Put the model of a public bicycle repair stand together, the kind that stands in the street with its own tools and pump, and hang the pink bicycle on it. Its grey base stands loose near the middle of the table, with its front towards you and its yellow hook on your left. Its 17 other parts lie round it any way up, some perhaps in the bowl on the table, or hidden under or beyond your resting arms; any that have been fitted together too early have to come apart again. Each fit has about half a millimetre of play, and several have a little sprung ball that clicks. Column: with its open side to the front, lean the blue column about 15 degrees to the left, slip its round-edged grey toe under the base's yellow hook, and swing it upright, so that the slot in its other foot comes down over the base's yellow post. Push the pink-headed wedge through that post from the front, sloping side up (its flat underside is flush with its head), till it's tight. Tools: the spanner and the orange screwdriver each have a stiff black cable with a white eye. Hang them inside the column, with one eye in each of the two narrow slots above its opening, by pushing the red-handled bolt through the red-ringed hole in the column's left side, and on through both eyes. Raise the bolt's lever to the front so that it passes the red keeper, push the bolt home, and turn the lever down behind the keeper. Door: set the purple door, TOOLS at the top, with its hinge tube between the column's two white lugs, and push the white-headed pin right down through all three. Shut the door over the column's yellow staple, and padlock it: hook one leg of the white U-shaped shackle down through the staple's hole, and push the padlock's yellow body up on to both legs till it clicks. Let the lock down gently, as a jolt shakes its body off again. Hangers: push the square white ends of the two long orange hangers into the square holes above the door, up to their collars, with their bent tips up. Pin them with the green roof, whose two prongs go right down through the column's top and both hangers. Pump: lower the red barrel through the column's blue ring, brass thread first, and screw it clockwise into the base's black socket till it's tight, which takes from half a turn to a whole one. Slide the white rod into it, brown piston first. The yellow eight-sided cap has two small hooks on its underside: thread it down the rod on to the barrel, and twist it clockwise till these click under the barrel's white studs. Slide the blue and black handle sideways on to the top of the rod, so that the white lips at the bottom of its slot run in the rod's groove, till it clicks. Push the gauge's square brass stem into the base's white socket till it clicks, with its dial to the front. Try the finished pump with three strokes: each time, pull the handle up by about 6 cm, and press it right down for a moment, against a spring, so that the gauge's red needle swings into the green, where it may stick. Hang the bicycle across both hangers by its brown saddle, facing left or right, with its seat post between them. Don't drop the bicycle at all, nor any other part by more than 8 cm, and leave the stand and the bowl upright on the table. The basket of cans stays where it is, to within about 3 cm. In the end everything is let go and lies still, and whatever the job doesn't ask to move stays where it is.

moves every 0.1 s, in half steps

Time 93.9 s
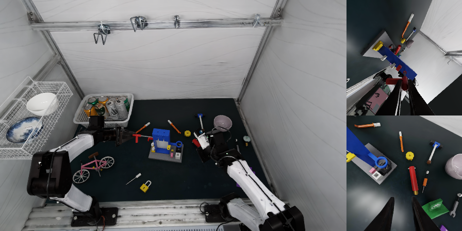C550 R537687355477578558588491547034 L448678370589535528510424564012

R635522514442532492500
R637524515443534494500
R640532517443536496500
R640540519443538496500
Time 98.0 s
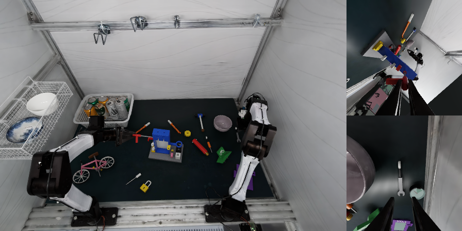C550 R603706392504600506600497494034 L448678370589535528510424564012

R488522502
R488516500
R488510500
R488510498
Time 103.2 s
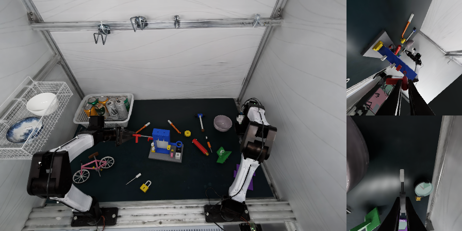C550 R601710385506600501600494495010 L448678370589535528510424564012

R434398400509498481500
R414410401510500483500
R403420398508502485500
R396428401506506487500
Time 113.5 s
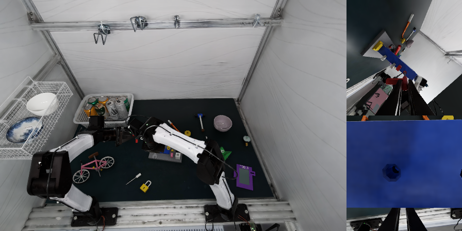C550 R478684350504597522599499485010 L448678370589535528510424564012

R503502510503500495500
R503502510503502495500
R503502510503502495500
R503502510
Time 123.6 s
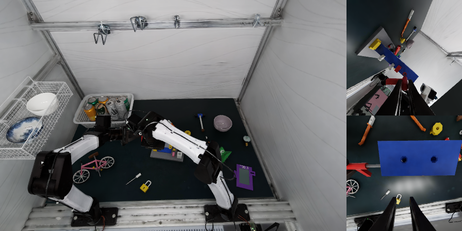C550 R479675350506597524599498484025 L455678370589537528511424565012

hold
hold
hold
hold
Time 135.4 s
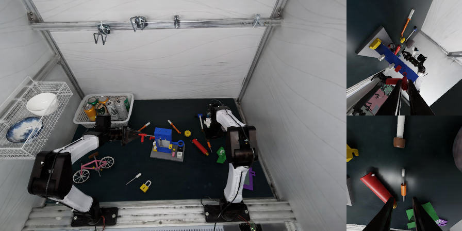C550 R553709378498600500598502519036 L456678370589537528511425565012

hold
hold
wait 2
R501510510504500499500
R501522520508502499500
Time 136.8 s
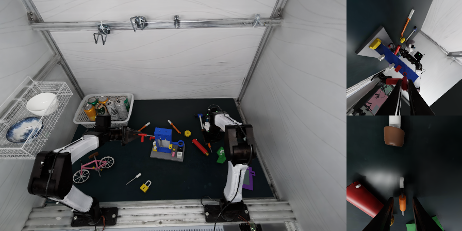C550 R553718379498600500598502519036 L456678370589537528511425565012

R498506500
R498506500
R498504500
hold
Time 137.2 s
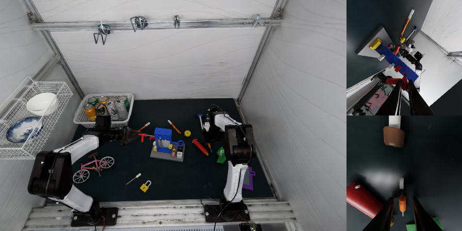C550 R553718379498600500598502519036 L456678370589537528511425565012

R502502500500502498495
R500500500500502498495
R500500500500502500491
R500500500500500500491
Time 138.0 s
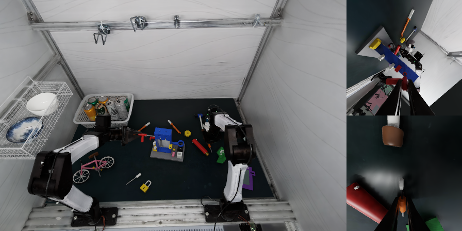C550 R553719379498600500598502518014 L456678370589537528511425565012

R500500500500500500493
R500500500500500500494
R500500500500500500495
R500500500500500500495
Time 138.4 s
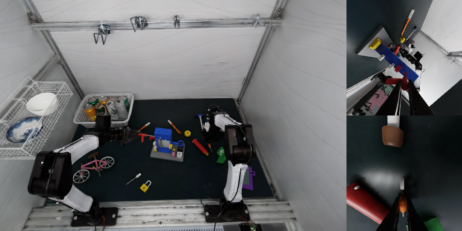C550 R553719379498600500598502518012 L456678370589537528511425565012

R500500500500500500506
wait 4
R499494494498500498500
R500488486494500499500
R500472488496504499500
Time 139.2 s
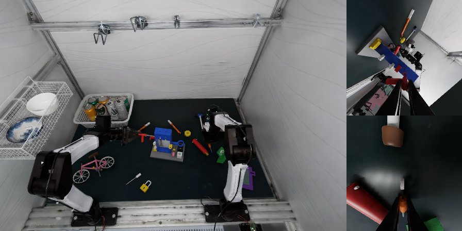C550 R553719378498600500598502518012 L456678370589537528511425565012

R499456490498506498500
R491430495505512495500
R483406506516516496500
R462378503529520494500
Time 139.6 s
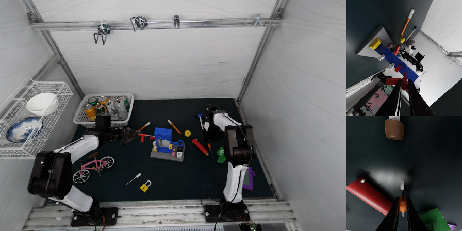C550 R552713377500600499599500513012 L456678370589537528511425565012

R449364495539524493500
R429368469545526492500
R419384442546526494500
R413410423544526496500
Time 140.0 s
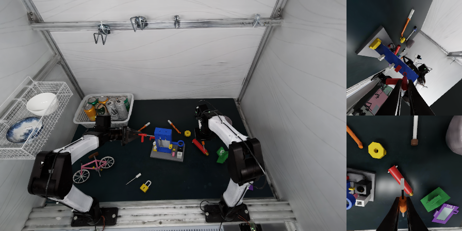C550 R540697372504598517600495507012 L456678370589537528511425565012

R409424426546528498500
R406440432551526501500
R403450441555526505500
R400458451560524510500
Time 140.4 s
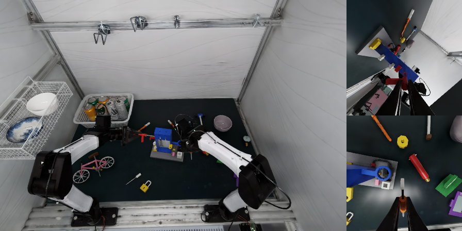C550 R519690354507592538600491503012 L456678370589537528511425565012

R396460462564522513500
R392462477569516519500
R389464487572512522500
R398468506570510523500
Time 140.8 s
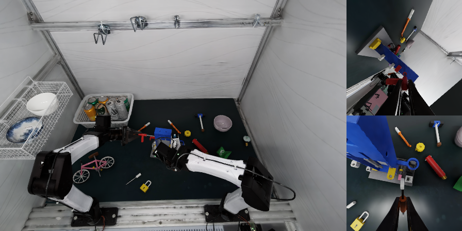C550 R503689346503581559600494503012 L456678370589537528511425565012

R406474519566510521500
R428474532559510518500
R445472538553508517500
R468472545544508512500
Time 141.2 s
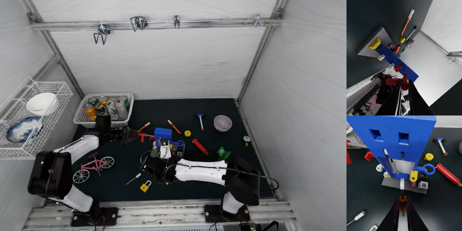C550 R490691346499564576600498503012 L456678370589537528511425565012

R480476547536506509500
R492476544527506506500
R499478540521504503500
R505476536515506504500
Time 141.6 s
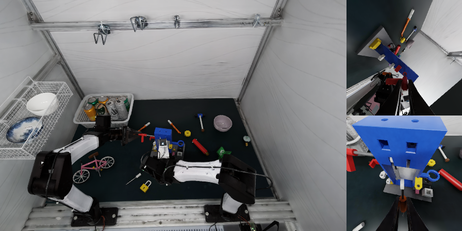C550 R487691351498556583600500503012 L456678370589537528511425565012

R508478531512506502500
R505480524510506503500
R504482518510504501500
R506484515508504501500
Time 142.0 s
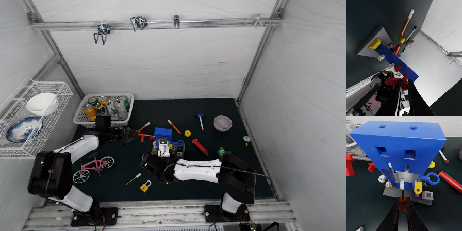C550 R487690353498555584600500502012 L456678370589537528511425565012

R506482513508504501500
R506484513508506501500
R506484513508506501500
R506484511508504501500
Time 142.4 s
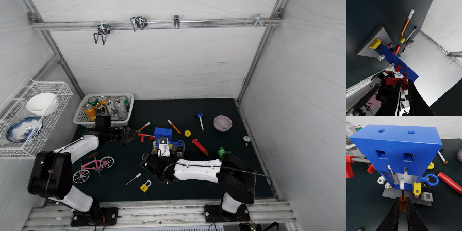C550 R488690354499553585600500501012 L456678370589537528511425565012

R503488510506504501500
R501490504
R500494502
hold
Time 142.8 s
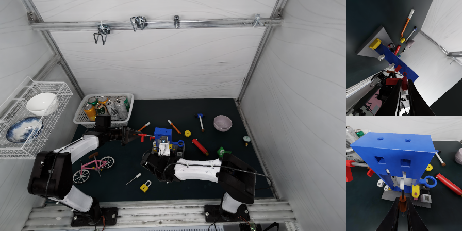C550 R488689355500551586600500500012 L456678370589537528511425565012

hold
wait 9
R497496506
R498494512
R500496514
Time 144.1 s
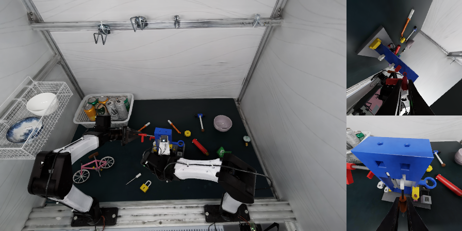C550 R488688355500551586600500499012 L456678370589537528511425565012

R499500510
R497502505
R496504503
R498504502
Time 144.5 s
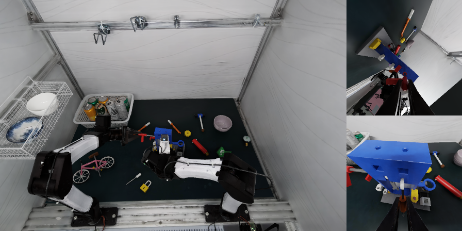C550 R489687357501551586600500499012 L455678370589537528511425565012

R500504500
R502504500
R504504499
R508504499498500502500
R512506498
R518508500496506501500
R524512499496510499500
R520510497496514499500
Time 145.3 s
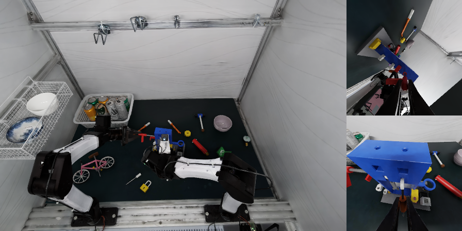C550 R489687357501551586600501498012 L455678370589537528511425565012

R516510498495520497500
R504508501497520496500
R493504505502520498500
R496502503504514497500
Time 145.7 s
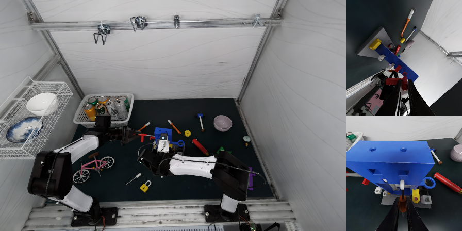C550 R488688358509553585599501489012 L455678370589537528511424565012

R500500500504508497500
hold
hold
hold
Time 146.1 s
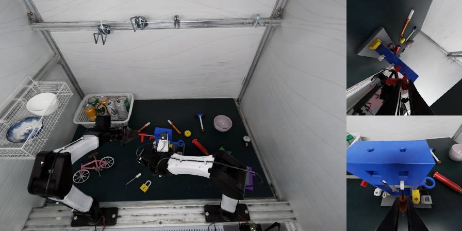C550 R488688358510553584599501488012 L455678370589537528511425565012

hold
hold
hold
hold
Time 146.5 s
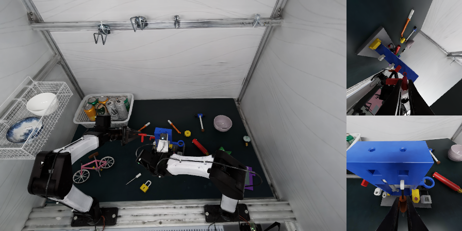C550 R488688358511552585599500487012 L455678370589537528511425565012

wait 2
R501500506
R499498510
R502498516
R501496522500502500500
R501496522
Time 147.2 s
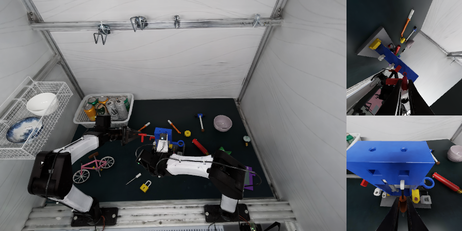C550 R488688358512551585599499487012 L455678370589537528511425565012

R501496524
R501494520
R500494516
R498494514
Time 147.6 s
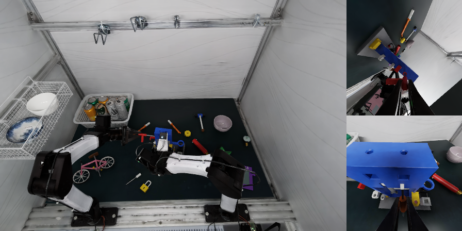C550 R489688359513551585599498487012 L455678370589537528511425565012

R498494512
R498494512501502506500
R498494512501502506500
R498494512
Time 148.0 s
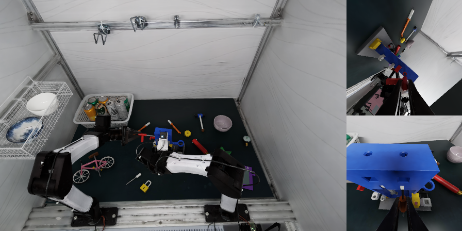C550 R489688360513552585599498486012 L455678370589537528511425565012

R499494508
R499494504
R498494502
R498494502
R498494502
R498494502
R498494502
R498494502
R498496502
R498496502
R498496500
R498496500
R498496500
R498496500
R498496500
R498496500
R498496500
R498496500
R498494500
R498494500
R498494502
R498494502
R498494500 L505498503
R498494500 L507498505502498500500
R498494500 L511498505
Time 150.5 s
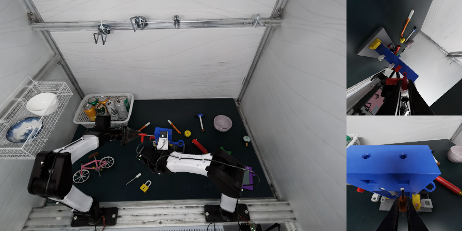C550 R489688361513552585599499486012 L455678370589537528511425565012

R498494500 L517496504
R498494500 L519496503
R498494500 L521498503
R498496500 L521498503
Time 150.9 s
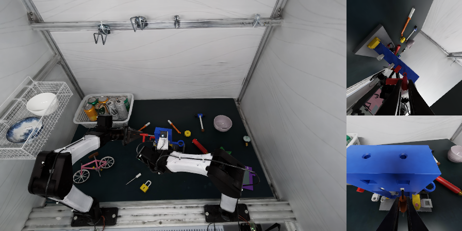C550 R489688361513552584599499486012 L458678370589537528511425565012

R498496500 L521498503
R498496500 L520498501
R498496500 L522498499
R500496500 L520498499504498499500
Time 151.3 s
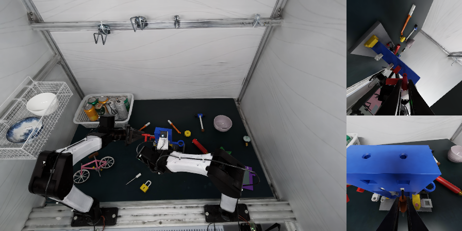C550 R489688361513552584599499486012 L460678370589537527511425565012

R500496500 L518498500
R500496500 L514498498502500500500
R500496500 L510498499
R500496500 L508498499
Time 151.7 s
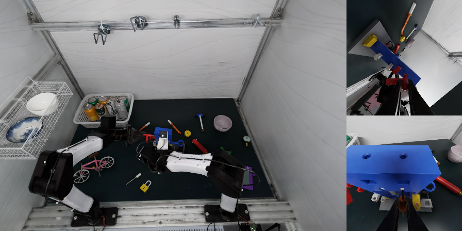C550 R489688361512552584599499486012 L462678370589537527511425566012

R500496500 L508498499
R500496500 L508498499
R500496500 L506500499
R500496500
R500496500
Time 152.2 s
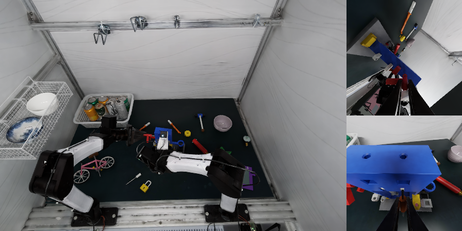C550 R489688361512552584599499486012 L462678370589536527511425565012

hold
hold
R498496500502500502517
R496496499502500502517
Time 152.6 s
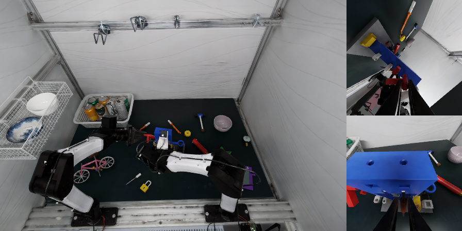C550 R488684362511549586599504485023 L463678370589536527511425565012

R508506485495500495511
R528544466483500478500
R525556450478498473500
R520554439476496471500
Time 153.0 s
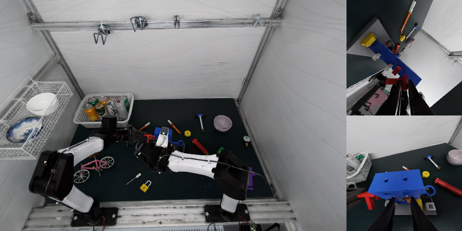C550 R486677361510544589598512483028 L463678369589536527511425565012

R512552438476492473500
R513554446476492475500
R523566461476494473500
R526574470474496469500
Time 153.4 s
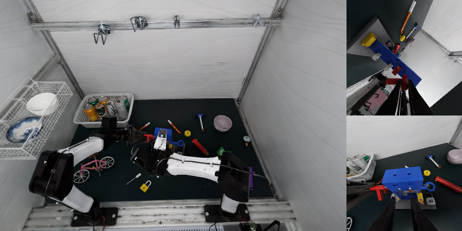C550 R484674357508543590598515484028 L463678369589536527511425565012

R525578474474494469500
R523578475474494469500
R523582475474494469500
R523582475474494469500
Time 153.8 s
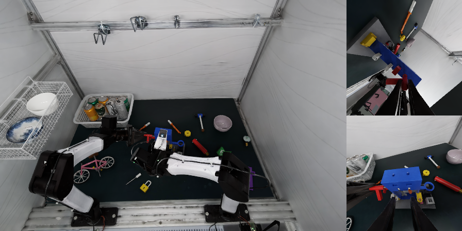C550 R485674357509544589598514483028 L463678369589536527511425565012

R521578475476494469500
R519574477478494471500
R518562481481494476500
R514538488486496484500
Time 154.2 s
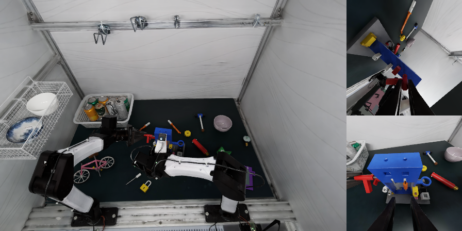C550 R487681354512549586599503485028 L463678369589536527511425565012

R509514495493498493500
R504502499
hold
hold
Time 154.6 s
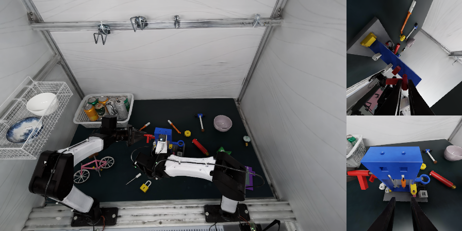C550 R488683353512552584599500486028 L463678369589536527511425565012

R500496502
R500496502
hold
R500496502
hold
